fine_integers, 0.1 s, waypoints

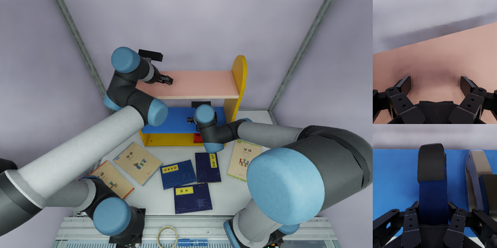R 475 -32 192, 57 1 -82, 1 -100 -1, 33. L 519 152 432, 65 -23 -73, -34 -94 0, 78. Camera -133 32 898, 64 1 -77, 0 -100 -1
47503,-3240,19233,-29904,-63,-9360,3268,51853,15249,43213,27648,-4779,10990,7822

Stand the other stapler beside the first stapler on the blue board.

49448,-3235,19408,-29933,-26,-9420,0,51715,15247,42304,27785,-4863,10675,7767
